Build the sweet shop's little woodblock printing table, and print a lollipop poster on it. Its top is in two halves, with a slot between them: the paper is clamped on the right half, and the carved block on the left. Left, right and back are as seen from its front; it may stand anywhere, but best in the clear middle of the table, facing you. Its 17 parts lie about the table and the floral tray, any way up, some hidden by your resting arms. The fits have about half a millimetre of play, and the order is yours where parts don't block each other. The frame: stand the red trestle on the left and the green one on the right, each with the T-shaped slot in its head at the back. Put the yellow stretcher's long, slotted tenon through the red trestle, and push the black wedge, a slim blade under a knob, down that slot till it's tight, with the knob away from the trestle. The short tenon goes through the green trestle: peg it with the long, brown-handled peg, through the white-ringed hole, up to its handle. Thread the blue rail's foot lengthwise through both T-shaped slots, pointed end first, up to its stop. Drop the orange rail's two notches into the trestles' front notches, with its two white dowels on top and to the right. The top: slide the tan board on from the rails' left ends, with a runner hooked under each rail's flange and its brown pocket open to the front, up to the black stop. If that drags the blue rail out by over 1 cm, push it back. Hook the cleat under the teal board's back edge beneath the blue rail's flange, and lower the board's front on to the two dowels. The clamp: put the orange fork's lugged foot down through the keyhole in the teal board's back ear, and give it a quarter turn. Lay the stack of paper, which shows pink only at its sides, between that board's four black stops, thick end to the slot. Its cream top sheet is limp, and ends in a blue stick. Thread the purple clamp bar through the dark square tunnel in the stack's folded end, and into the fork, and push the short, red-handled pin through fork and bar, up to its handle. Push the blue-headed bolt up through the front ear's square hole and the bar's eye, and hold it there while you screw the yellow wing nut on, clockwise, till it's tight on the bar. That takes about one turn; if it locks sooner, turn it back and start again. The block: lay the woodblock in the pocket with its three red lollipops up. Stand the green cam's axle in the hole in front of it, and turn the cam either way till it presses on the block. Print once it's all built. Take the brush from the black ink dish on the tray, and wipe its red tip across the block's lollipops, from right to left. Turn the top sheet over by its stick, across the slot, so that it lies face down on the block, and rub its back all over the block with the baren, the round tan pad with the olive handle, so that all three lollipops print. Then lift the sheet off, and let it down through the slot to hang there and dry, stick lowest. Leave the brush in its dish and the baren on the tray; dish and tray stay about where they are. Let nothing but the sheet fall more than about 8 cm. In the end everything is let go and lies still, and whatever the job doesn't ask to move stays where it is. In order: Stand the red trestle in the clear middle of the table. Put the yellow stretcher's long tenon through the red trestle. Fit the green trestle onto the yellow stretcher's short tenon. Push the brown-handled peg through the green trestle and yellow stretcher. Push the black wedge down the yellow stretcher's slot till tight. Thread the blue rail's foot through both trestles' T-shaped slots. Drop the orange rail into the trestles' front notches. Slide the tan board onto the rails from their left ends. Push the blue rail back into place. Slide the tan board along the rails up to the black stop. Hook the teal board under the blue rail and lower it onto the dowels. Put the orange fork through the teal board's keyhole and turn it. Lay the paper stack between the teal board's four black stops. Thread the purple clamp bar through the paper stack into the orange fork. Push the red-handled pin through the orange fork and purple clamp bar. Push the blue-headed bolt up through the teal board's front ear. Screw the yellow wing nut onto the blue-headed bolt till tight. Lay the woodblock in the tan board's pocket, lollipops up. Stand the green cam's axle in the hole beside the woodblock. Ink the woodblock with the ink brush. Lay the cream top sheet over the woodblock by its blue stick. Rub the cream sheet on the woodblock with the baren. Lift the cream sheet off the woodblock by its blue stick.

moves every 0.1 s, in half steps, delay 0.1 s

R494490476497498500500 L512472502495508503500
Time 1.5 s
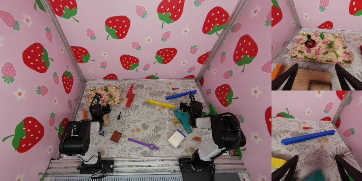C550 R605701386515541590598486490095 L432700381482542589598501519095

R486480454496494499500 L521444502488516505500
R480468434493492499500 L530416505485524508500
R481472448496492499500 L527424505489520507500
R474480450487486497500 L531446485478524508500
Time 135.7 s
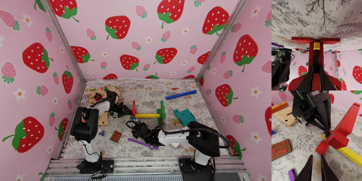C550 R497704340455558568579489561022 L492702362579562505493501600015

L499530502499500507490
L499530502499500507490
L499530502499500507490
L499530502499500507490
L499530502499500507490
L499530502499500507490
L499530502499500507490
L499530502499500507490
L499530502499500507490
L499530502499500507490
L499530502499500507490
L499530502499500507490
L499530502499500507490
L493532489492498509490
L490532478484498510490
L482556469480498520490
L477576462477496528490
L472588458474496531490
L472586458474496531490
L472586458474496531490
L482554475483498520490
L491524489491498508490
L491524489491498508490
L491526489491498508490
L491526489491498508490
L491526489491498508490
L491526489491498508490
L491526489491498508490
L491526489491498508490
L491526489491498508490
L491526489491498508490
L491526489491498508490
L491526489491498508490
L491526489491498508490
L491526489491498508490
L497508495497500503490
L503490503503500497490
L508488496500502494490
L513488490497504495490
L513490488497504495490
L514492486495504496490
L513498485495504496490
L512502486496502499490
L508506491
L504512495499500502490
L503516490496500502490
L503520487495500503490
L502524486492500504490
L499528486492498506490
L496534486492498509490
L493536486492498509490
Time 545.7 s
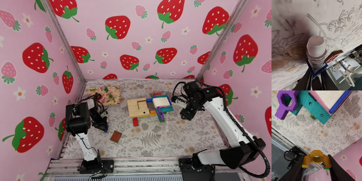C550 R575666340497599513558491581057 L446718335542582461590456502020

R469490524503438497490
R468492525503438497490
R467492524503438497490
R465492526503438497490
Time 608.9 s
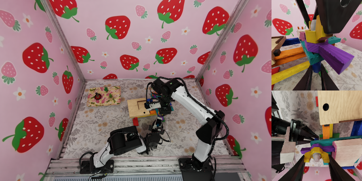C550 R542672347499600500509500600057 L542692347533501594594500467021

R499502502497614497490
R499502502498584499490
R499502502498558499490
R500502503499536502490
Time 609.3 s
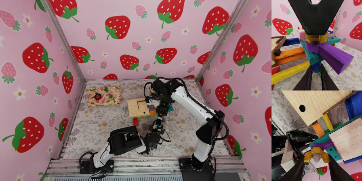C550 R542672347500600500545500590057 L542692348533501594594500467021

R500502503499526502490
R499502502499520502490
R499502502499516502490
R499502502499512502490
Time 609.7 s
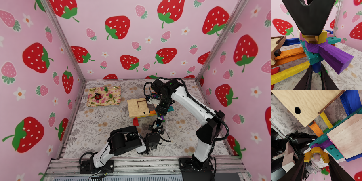C550 R542672347500600500551500586057 L542692348533501594594500467021

R499502502499510502490
R499502502499506502490
hold
hold
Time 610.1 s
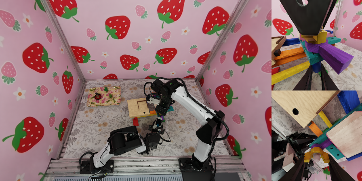C550 R542672347500600500554500584057 L542692348533501594594500467021

hold
hold
R499502502497538500490
R499502502497576500490
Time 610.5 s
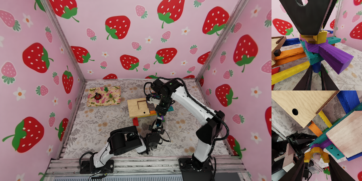C550 R542672347500600500556500583057 L542692348533501594594500467021

R499502502497570500490
R499502502497552500490
R499502502497532500490
R499502502497524500490
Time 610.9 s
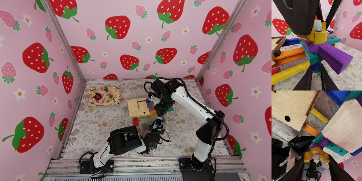C550 R542672347500600500573500568057 L542692348533501594594500467021

R499502502499518502490
R499502502499516502490
R499502502499512502490
R499502502499508502490
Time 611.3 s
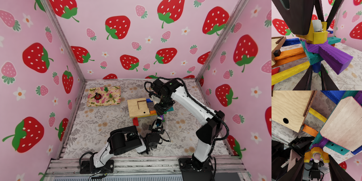C550 R542672347500600500577500564057 L542692348533501594594500467021

hold
hold
hold
R499502502497516500490
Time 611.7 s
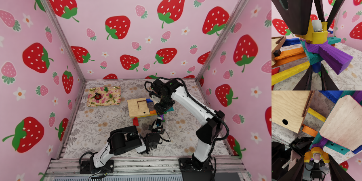C550 R542672347500600500579500562057 L542692348533501594594500467021

R499502502497532500490
R499502502497530500490
R500502500499522502490
R500502500499512502490
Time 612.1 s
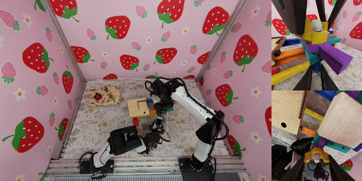C550 R542672347499600500584501554057 L542692348533501594594500467021

R500502500500508500490
R500502500500506500490
hold
R500502500500518500490
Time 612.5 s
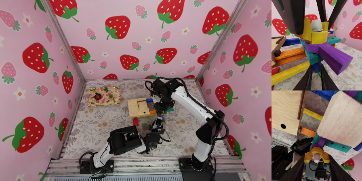C550 R542672347499600500585501552057 L542692348533501594594500467021

R500502500498528499490
R500502500498526499490
R500502500500518500490
R500502500500512500490
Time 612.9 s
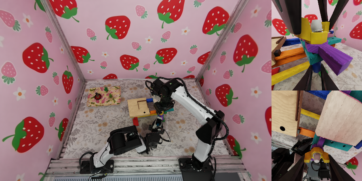C550 R542672347499600500589501545057 L542692348533501594594500467021

R500502500500508500490
R500502500500508500490
R500502500498506499490
hold
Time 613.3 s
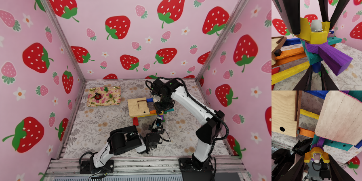C550 R542672347499600500590501543057 L542692348533501594594500467021

R500502500500504500514 L500500500498500499514
R500500500500504500511 L500500500498500499512
R503500500500498497507 L502500501500500500510
R500486500508480496500 L504494498
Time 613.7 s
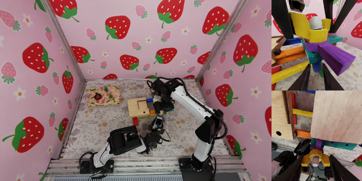C550 R542675348498600494596504529067 L542693348532502595595502468032

R502478501513474498500 L506492500
R502476501513472498500 L506492500
R502476501511474499500 L506492500
R504478501510478501500 L504492498
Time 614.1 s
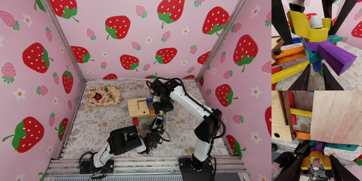C550 R542675348499600496595503532067 L542693348532502595595502468032

R507484501507482501500 L503494500
R506490500504486498500 L503494500
R503498500501492498500 L503496500
hold
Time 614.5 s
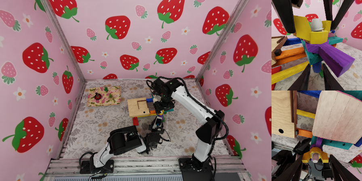C550 R543672348499600499592501539067 L542692348532501595595500468032

R498504499
R498504499
R498504499
R498504499
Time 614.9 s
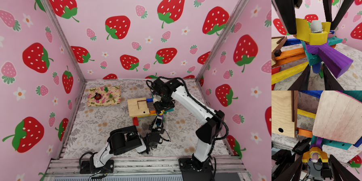C550 R543672348499600499592501540067 L542692348533501595595500467032

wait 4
L493502486
L488502471
L480500452495500503500
L471498441491498505500
L455484441489494501500
L440480444487492500500
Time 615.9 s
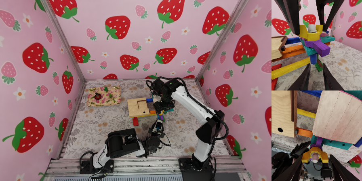C550 R543673347499600499592501540067 L541689339536502593593498464032

L444496464489490504500
R499490502505500504500 L434496476491490505500
R497478503509500508500 L425494484494490508500
R497466503512500510500 L412488481494490508500
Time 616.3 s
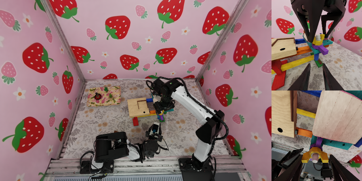C550 R543673348499600499592501540067 L533684333535505594594494465032

R499466502512500510500 L436490486496492505500
R500462503512500510500 L433496493495494509500
R499460504514500512500 L422510500492496519500
R496456505515500513500 L404510503491496524500
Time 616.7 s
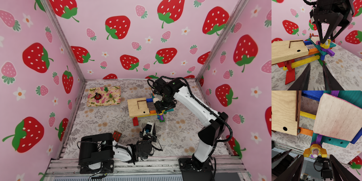C550 R543669347496600503592502540067 L523678331534506594594493467032

R496462505514500512500 L431508502492498519500
R491458505519498511500 L430528509490498528540
R484458507525498511500 L424552512485502540540
R479456509531496510500 L409558512481502544528
